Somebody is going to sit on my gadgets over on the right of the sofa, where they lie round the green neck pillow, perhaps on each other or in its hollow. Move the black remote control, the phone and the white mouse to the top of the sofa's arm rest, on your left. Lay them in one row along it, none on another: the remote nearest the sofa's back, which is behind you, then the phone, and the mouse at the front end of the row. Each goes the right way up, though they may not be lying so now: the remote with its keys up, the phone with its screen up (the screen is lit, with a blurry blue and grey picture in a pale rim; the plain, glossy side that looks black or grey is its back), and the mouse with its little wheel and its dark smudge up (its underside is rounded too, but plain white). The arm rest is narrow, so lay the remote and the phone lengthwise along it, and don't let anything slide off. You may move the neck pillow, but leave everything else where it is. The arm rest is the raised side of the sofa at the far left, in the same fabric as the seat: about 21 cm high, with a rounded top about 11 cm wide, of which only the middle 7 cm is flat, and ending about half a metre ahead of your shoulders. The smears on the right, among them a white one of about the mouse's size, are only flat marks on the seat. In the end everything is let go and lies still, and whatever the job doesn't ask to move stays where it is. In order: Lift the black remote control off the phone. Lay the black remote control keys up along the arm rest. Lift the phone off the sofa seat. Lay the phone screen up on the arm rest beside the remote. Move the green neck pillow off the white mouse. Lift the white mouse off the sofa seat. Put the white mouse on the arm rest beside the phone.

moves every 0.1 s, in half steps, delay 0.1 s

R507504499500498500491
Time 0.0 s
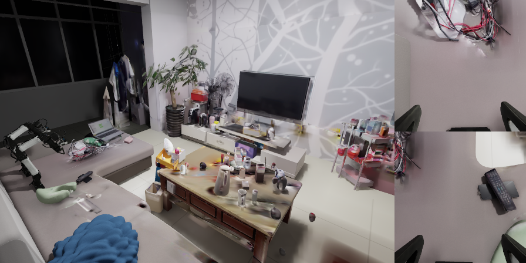C523 R143764743531587538576502435094 L049763822532587538577500436094

R514508501500498500491
R528520499499494498490
R543530500500490497494
R556542497502484496500
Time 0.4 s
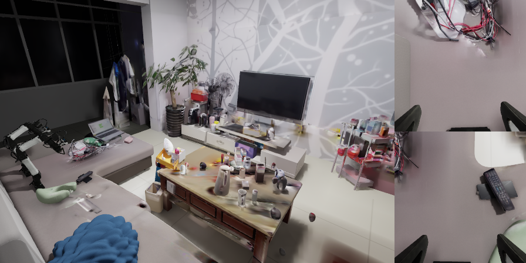C523 R146767741530588536576500435081 L049763822532587538577500436094

R564546498506480495500
R575556496508474491500
R584564494510468487500
R596576489510464484500
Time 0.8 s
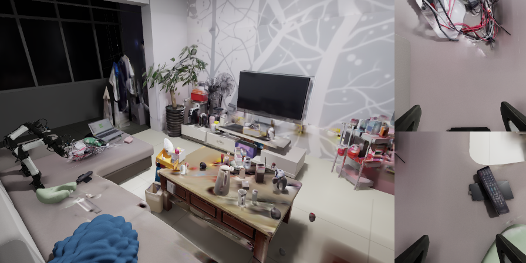C523 R157778736528589536579499439080 L049763822532587538577500436094

R603582485512460480500
R607588480513458476500
R603590475513456473500
R595584476515458469500
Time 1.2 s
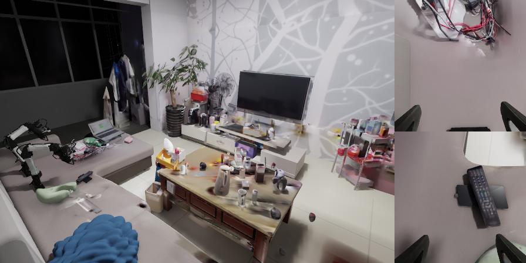C523 R171795729526588540586497450080 L049763822532587538577500436094

R591578480514460467500
R580566486514462467500
R575558489514466470500
R559546492513470473500
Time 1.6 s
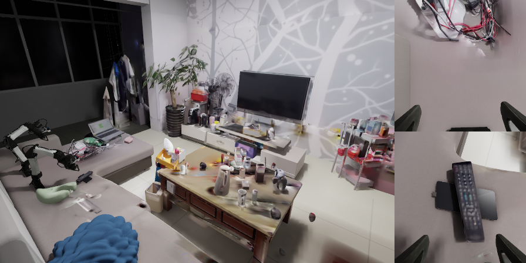C523 R183809722529584546592489462080 L049763822532587538577500436094

R549540495512474477500
R533528501513480481500
R524520506511484485500
R511510509511488491500
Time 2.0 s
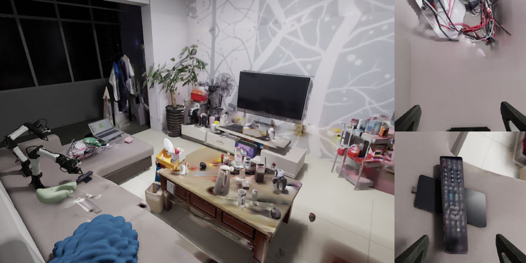C523 R190816720532580550593481469080 L049763822532587538577500436094

R505502512510490494500
R500500513510492497500
R498502513510494499500
R496504511510496502500
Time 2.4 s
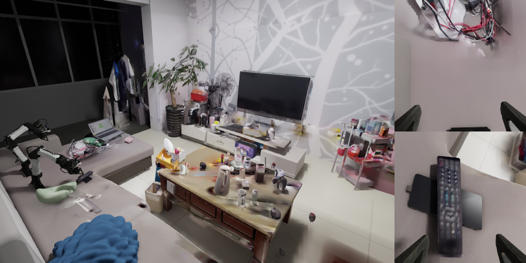C523 R191815720534579551593478472080 L049763822532587538577500436094

R495504510510496502500
R497504508510496502500
R495504507507498502500
R498502504
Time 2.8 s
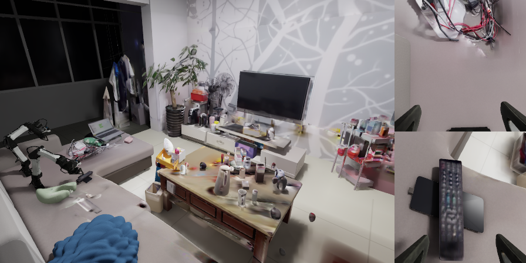C523 R190816721533577554594480472080 L049763822532587538577500436094

hold
hold
hold
hold
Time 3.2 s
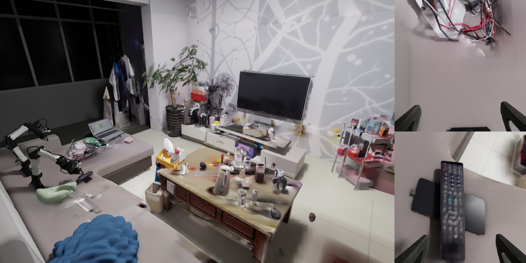C523 R190816721532577555594480472080 L049763822532587538577500436094

R502504499498500501500
R500508497498500504500
R500518497499500508500
R500522497499500511500
R500526494499498514500
R500524494500498516500
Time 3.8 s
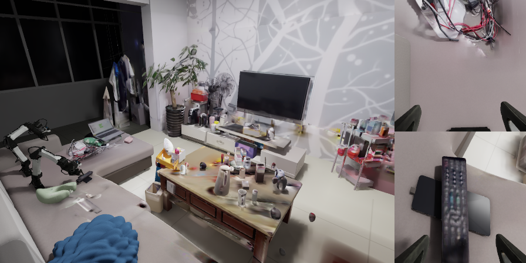C523 R190821721528578555595485473080 L049763822532587538577500436094

R502524493502498517500
R496526495501498520500
R492530497503498521500
R489530499501498523500
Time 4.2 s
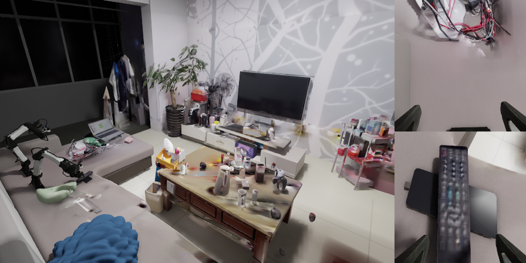C523 R191828720522580556596492473080 L049763822532587538577500436094

R487524498501498520500
R489518499502498517500
R489508499500500513500
R492504499501500510500
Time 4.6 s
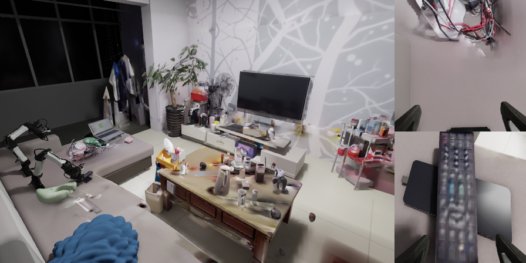C523 R190833720516581556596499473080 L049763822532587538577500436094

R492500499501500510500
R492500499501500510500
R492498499501500510500
R493494498501500507500
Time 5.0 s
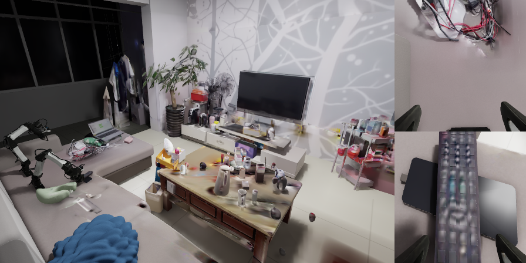C523 R190835720515581556596500473080 L049763822532587538577500436094

R494490500501500507500
R494490500501500507500
R494490500501500507500
R493492501500500506500
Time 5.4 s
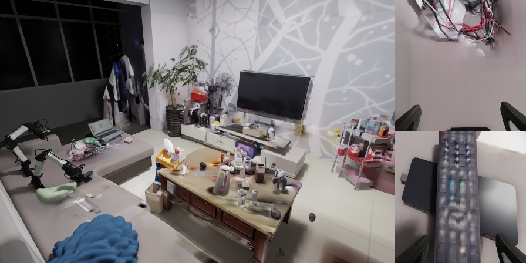C523 R190834720515581556596501473080 L049763822532587538577500436094

R492498499
R492500499
hold
hold
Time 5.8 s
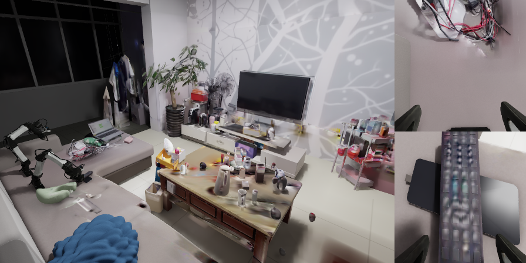C523 R189834720513582557596504473080 L049763822532587538577500436094

hold
hold
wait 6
R503498500499500498460
R503498500499500498460
